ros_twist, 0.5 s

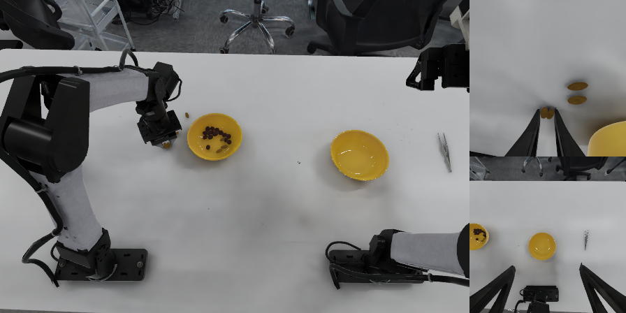R 276 -356 322, 47 1 -88, 0 -100 -1, 92. L 324 204 15, -2 0 -100, 45 -89 -1, 19. Camera -81 2 715, 46 1 -89, 1 -100 -1

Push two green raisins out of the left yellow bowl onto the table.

right_twist: {linear: {x: 0.000, y: 0.000, z: 0.000}, angular: {x: 0.00, y: 0.00, z: 0.00}}
right_gripper: {position: 0.092}
left_twist: {linear: {x: 0.003, y: -0.001, z: 0.007}, angular: {x: 0.00, y: -0.02, z: 0.00}}
left_gripper: {position: 0.024}
